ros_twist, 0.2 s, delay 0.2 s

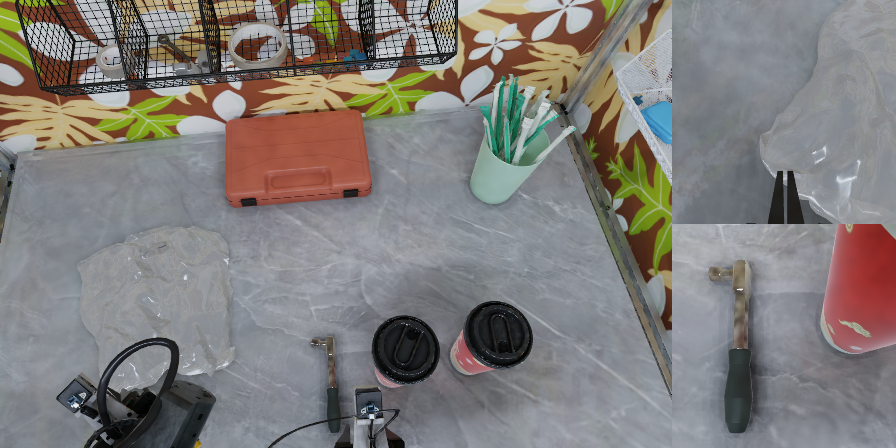R 170 -48 106, 64 -4 -77, -7 -100 -1, 39. L 253 291 75, 57 53 -63, 69 -72 2, 21. Camera 148 -7 799, 43 -6 -90, -13 -99 0

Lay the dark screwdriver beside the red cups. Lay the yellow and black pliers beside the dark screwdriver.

right_twist: {linear: {x: 0.000, y: 0.000, z: 0.000}, angular: {x: 0.00, y: 0.00, z: 0.00}}
right_gripper: {position: 0.040}
left_twist: {linear: {x: 0.032, y: -0.139, z: 0.004}, angular: {x: 0.00, y: 0.00, z: -0.71}}
left_gripper: {position: 0.011}
